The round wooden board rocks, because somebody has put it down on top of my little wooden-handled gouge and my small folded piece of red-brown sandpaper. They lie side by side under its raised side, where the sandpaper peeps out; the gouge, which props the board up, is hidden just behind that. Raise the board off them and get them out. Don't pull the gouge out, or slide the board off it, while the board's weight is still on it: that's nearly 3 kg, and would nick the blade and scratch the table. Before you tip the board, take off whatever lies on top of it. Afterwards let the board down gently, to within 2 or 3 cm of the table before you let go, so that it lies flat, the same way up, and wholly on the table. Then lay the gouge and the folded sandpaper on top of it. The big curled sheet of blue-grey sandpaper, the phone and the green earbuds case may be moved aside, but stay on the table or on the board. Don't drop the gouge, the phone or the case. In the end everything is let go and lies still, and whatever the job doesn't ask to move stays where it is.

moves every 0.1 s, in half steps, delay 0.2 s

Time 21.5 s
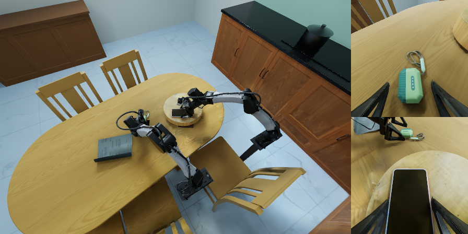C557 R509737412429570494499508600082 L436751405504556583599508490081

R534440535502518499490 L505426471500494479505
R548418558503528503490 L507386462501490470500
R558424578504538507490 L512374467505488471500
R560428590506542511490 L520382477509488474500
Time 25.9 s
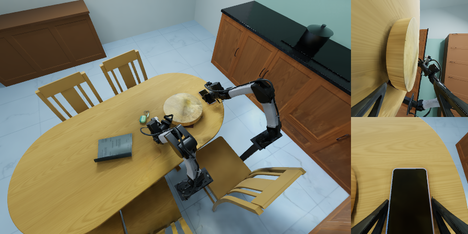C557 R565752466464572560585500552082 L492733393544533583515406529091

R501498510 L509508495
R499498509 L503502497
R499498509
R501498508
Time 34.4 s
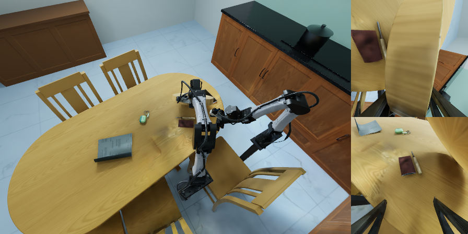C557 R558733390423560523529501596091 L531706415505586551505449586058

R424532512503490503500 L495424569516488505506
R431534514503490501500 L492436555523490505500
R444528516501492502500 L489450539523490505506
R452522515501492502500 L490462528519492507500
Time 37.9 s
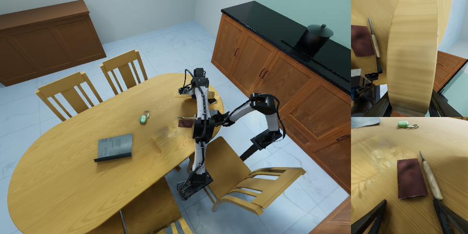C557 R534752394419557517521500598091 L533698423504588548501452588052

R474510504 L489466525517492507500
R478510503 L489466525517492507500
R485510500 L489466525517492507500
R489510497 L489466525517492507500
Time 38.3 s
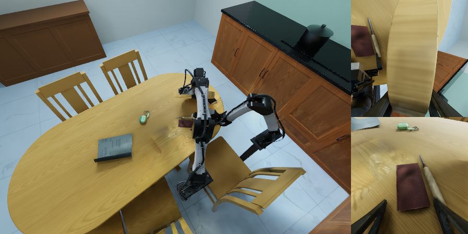C557 R529752395419556517521501598091 L533698423504588548501452588052

R491510497 L489466525517492507500
R489510497 L489466525517492507500
R489510497 L489466525517492507500
R489512497 L489466525517492507500
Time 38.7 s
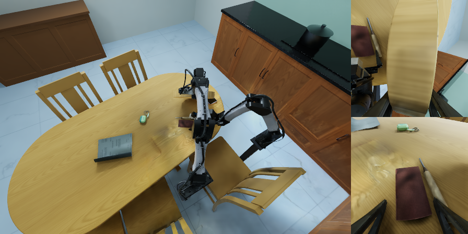C557 R526752396419556517521501598091 L533698423504588548501452588052

R494512496 L489466525517492507500
R501512496 L489466525517492507500
R505512496 L489466525517492507500
R505512496 L489466525517492507500
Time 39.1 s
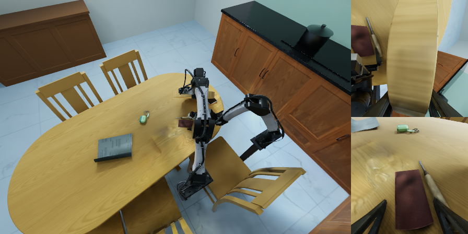C557 R524752397419556517521501598091 L533698423504588548501452588052

R505512496 L489466525517492507500
R506510498 L489466525517492507500
R505510496 L489466525517492507500
R505510496 L489466525517492507500
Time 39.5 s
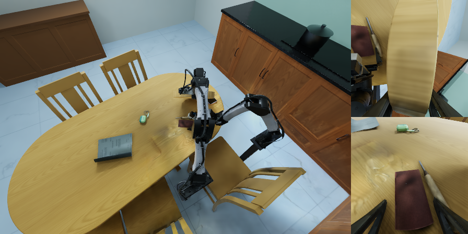C557 R524752397419556517522501598091 L533698423504588548501452588052

R505510496 L489466525517492507500
R505510496 L489466525517492507500
R506510498 L489466525517492507500
R506510498 L489466525517492507500
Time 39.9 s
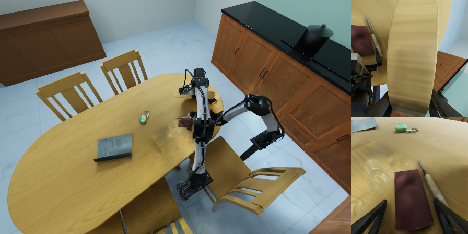C557 R524752397419556518523501597091 L533698423504588548501452588052

R506510498 L489466525517490507500
R505508496 L489466525517492507500
R506510498 L489466525517492507500
R506508498 L489466525516492505500
R504508499 L489466525516492505500
R503508497501498497470 L489466525517492507500
R504508499501498497470 L489466525517492507500
R505508503501500497486 L489466525516492505500
R506508506501500497494 L489466525517492507500
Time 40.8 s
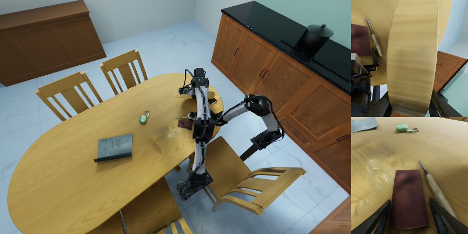C557 R523752396419556518522501597071 L533698423504588548501452588052

R506508506501500497494 L489466525517492507500
R506508506501500497494 L489466525517492507500
R506508504501500497504 L489466525516492505500
R505508503 L489466525516492505500
R511492494 L489466525517492507500
R517476488 L489466525517492507500
R523450465501496497500 L489466525517492507500
R526426443502492499500 L489466525516492505500
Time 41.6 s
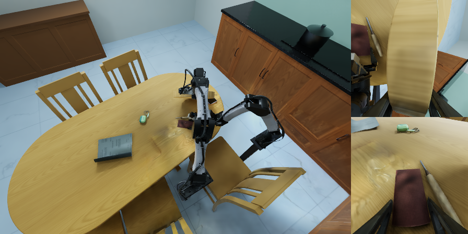C557 R524752395420557518522501597067 L533698423504588548501452588052

R516424419502486506500 L489466525516492505500
R502426407500482513500 L489466525517492507500
R493426418499482515500 L489466525517492507500
R494438435499486517500 L489466525516492505500
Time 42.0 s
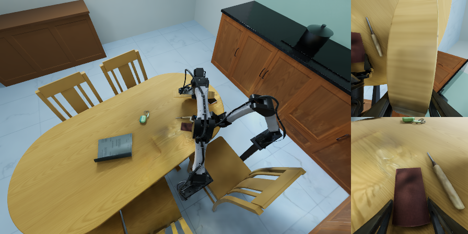C557 R529751387424563515518499598067 L533698423504588548501452588052

R494450449497488518500 L489466525516492505500
R495456458497490518500 L489466525517492507500
R494462460497490516500 L489466525517492507500
R494464462498490513500 L489466525517492507500
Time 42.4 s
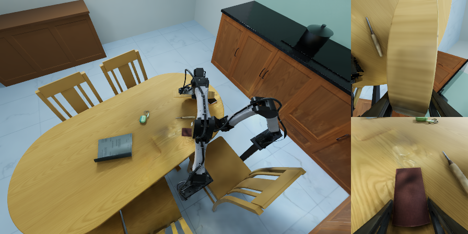C557 R531751378423563511512498599067 L533698423504588548501452588052

R493470466497490511500 L489466525517492507500
R493476473497492511500 L489466525517492507500
R492480475495492512500 L489466525516492505500
R493488477495492510500 L489466525516492505500
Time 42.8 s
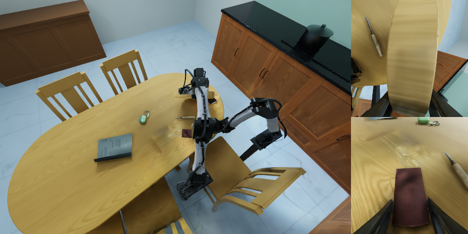C557 R531752376421561510511498599067 L533698423504588548501452588052

R492492482496494508500 L489466525517492507500
R494496481496494506500 L489466525517492507500
R495496483496494506500 L489466525517492507500
R496494482496494506500 L489466525517492507500
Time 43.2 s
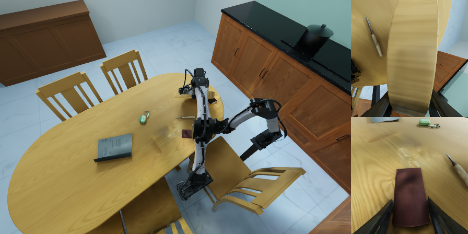C557 R530752375420559510510498599067 L533698423504588548501452588052

R497496484495494504500 L489466525516492505500
R499496484495494504500 L489466525517492507500
R499496484495494504500 L489466525517492507500
R499496484495494504500 L489466525517492507500
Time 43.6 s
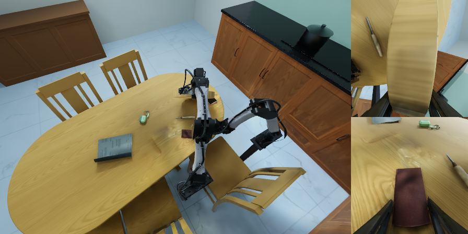C557 R530752375419558510510498599067 L533698423504588548501452588052

R499496484494494502500 L489466525516492505500
R499496484496494501500 L489466525516492505500
R498496486496496501500 L489466525517492507500
R499496490 L489466525517492507500
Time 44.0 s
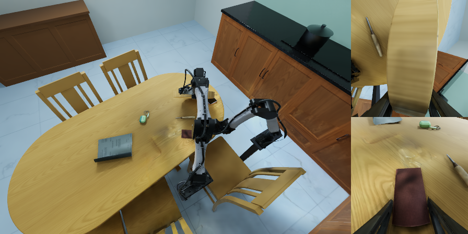C557 R530752375419558509509498600067 L533698423504588548501452588052

R499496492 L489466525516492505500
R499494498 L489466525516492505500
R498494501 L489466525517492507500
R498494501 L489466525517492507500
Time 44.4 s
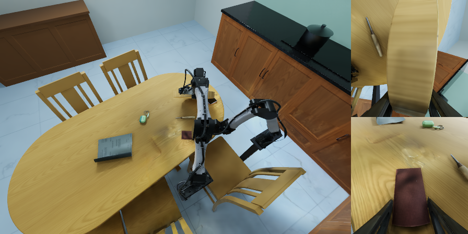C557 R530752373419558506508500600067 L533698423504588548501452588052

R498494501 L489466525516492505500
R499494503 L489466525516492505500
R499494503 L489466525517492507500
R499494503 L489466525517492507500
R499494503 L489466525516492505500
R499494503 L489466525516492505500
R498494501 L489466525517492507500
R499494503 L489466525517492507500
R499494503 L489466525516492505500
R499494503 L489466525517492507500
R498496501 L489466525517492507500
R498496501501500502514 L489466525516492505500
R499496503501500502513 L489466525516492505500
R499496503500500500507 L489466525517492507500
R499496503 L489466525517492507500
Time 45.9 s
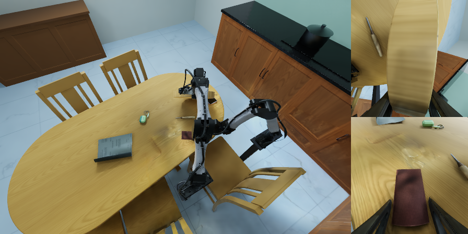C557 R530752373419558506508500600075 L533698423504588548501452588052

R499496503 L489466525516492505500
R498496501 L489466525516492505500
R498472507 L489466525517492507500
R500450513501500502500 L489466525517492507500
R494442542501502510500 L489466525516492505500
R488436569502502520500 L489466525516492505500
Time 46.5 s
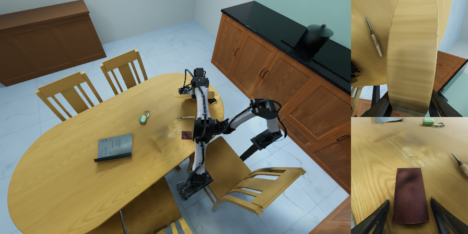C557 R532752373420560506507500600079 L533698423504588548501452588052

R490444587503504522500 L489466525517492507500
R499464597504504520500 L489466525517492507500
R502478592504500520500 L489466525516492505500
R504486591504498518500 L489466525516492505500
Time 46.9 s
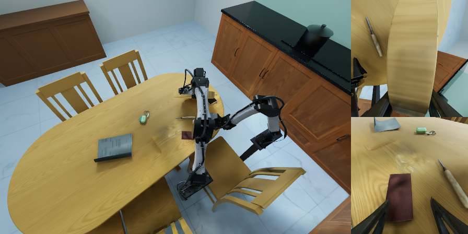C557 R531746381417555507509501600079 L533698423504588548501452588052

R503496562504498511500 L489466525517492507500
R505510555502498508500 L489466525517492507500
R504520553502498508500 L489466525516492505500
R506528557502498506500 L489466525516492505500
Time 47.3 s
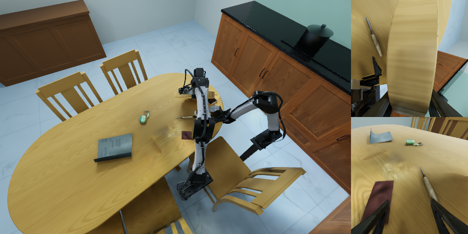C557 R530740395411545509510501599079 L533698423504588548501452588052

R509532560501500504500 L489466525517492507500
R504526547 L489466525517492507500
R500518532 L489466525516492505500
R496516528503500503500 L489466525516492505500
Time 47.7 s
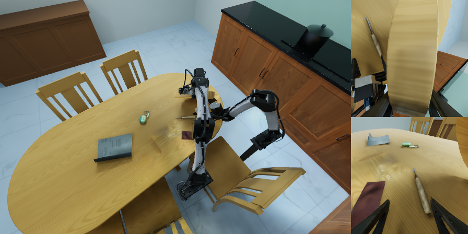C557 R531743402410543509511501599079 L533698423504588548501452588052

R493514530504500505500 L489466525517492507500
R492514534502502506500 L489466525517492507500
R490514535502502506500 L489466525516492505500
R488508535502502508500 L489466525516492505500
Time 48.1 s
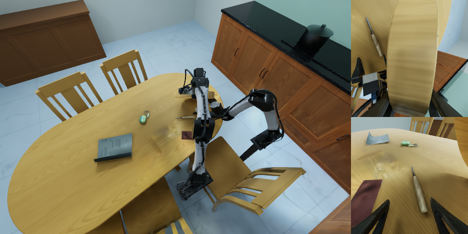C557 R532745404410542508510502600079 L533698423504588548501452588052

R486506534504502507500 L489466525517492507500
R489504531504502505500 L489466525517492507500
R490502526504502505500 L489466525516492505500
R489500525504502505500 L489466525516492505500
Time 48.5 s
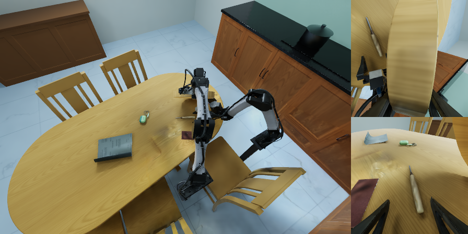C557 R532747407409542508510502599079 L533698423504588548501452588052

R488500523504502505500 L489466525517492507500
R490500522504502505500 L489466525517492507500
R490500522504502505500 L489466525516492505500
R490500522504502505500 L489466525516492505500
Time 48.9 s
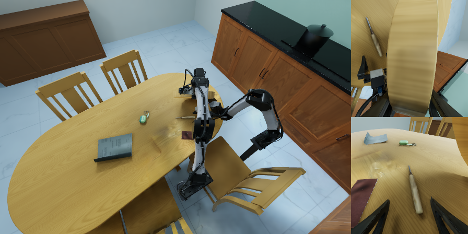C557 R532747407409541508510502600079 L533698423504588548501452588052

R495502518 L489466525516492505500
R497500509 L489466525517492507500
R497498503 L489466525517492507500
L489466525516492505500
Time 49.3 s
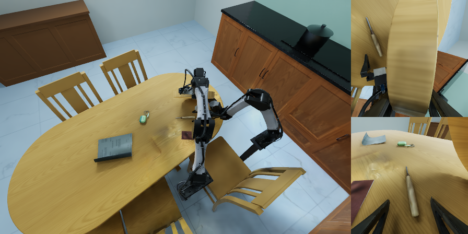C557 R531747410409540509510501599079 L533698423504588548501452588052

L489466525516492505500
L489466525517492507500
L489466525517492507500
R489506493500494500500 L489466525516492505500
R481510487500490500500 L489466525516492505500
R479514481499488498500 L489466525516492505500
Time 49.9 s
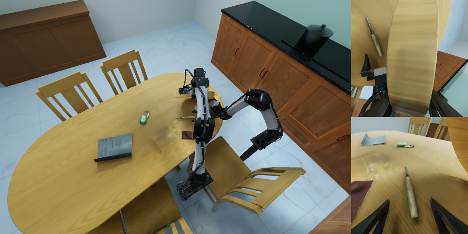C557 R530747410408539509510501599079 L533698423504588548501452588052

R484518482499490498500 L489466525517492507500
R486520483499492498500 L489466525517492507500
R489520487499494498500 L489466525516492505500
R490518488 L489466525516492505500
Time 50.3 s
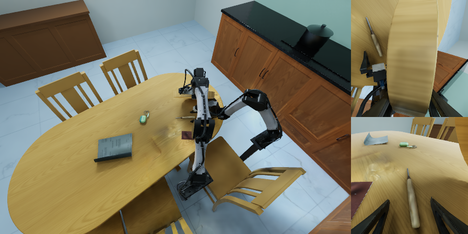C557 R527748410408539506506501600079 L533698423504588548501452588052

R490514488 L489466525517492507500
R489514487 L489466525517492507500
R491510486 L489466525516492505500
R493506485 L489466525516492505500
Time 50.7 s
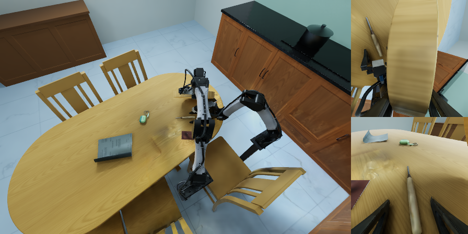C557 R526751410408539505505501600079 L533698423504588548501452588052

R497506484 L489466525517492507500
R497506484 L489466525517492507500
R497506484 L489466525516492505500
R497506484 L489466525516492505500
R498506488 L489466525517492507500
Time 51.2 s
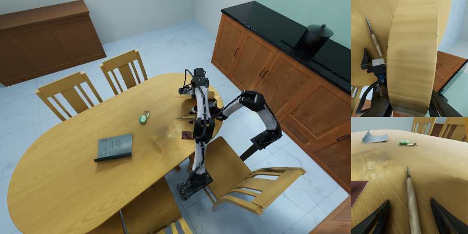C557 R525752410408538505505501600079 L533698423504588548501452588052

R500506494 L489466525517492507500
R501506497 L489466525516492505500
R502506499 L489466525516492505500
R502506499 L489466525517492507500
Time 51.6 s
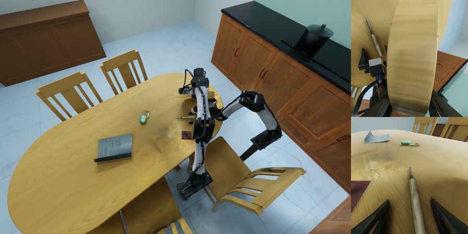C557 R525752408408538503504501600079 L533698423504588548501452588052

R502506499 L489466525517492507500
R502506499 L489466525516492505500
R502506499 L489466525516492505500
R502506499 L489466525517492507500
R502506499 L489466525517492507500
R502506499 L489466525516492505500
R502504499 L489466525516492505500
R502504499 L489466525516492505500
R502504499 L489466525517492507500
R502504499 L489466525517492507500
R502504499 L489466525516492505500
R502504499 L489466525516492505500
R502504499 L489466525517492507500
R502504499 L489466525517492507500
R502504499 L489466525516492505500
R502504499499498498460 L489466525516492505500
R502504499499498498460 L489466525517492507500
R504504505500500500460 L489466525517492507500
R506504511502502499469 L489466525516492505500
R505504509502502499481 L489466525516492505500
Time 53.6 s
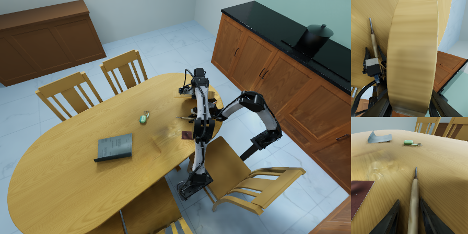C557 R524752406408538501502502600034 L533698423504588548501452588052

R504504507501502497493 L489466525517492507500
R504504507501502497494 L489466525517492507500
R504504505502502499494 L489466525516492505500
R504504507 L489466525516492505500
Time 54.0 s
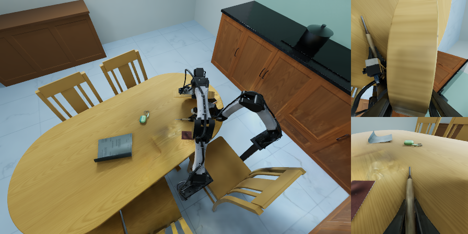C557 R524752406408538500501502600016 L533698423504588548501452588052

R504504507 L489466525517492507500
R504504505 L489466525516492505500
R504504505 L489466525516492505500
R504504505 L489466525517492507500
R504504505 L489466525516492505500
R504504505 L489466525516492505500
R504504505 L489466525516492505500
R520486504 L489466525517492507500
R537468505 L489466525517492507500
R561458495501498496490 L489466525516492505500
R576448488501492497490 L489466525516492505500
R579438483502488499490 L489466525516492505500
